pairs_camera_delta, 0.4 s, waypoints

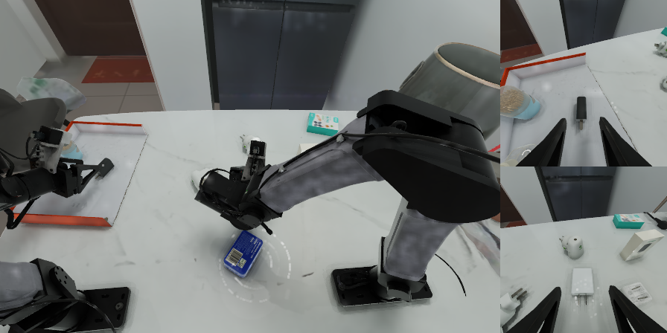R 17 13 618, 15 -44 88, 98 15 -9, 68. L -411 -1 598, 30 -31 90, 93 30 -21, 49. Camera 563, 4 -61 -79

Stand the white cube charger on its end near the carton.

R: position x=-9 y=+7 z=+41 rotation rx=+0.0 ry=-1.8 rz=-0.5 grip=-1 | L: grip=-1
